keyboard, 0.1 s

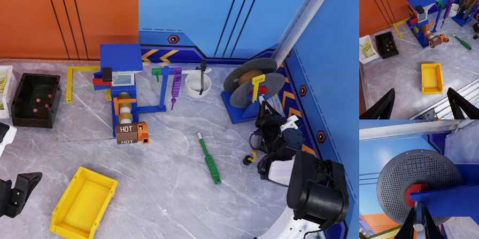R 383 706 498, -8 1 100, -9 100 -2, 16. L -234 507 170, 24 73 64, 94 0 -34, 86. Camera 847, 12 85 51, 99 -14 0

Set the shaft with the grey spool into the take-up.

R> r1 x15
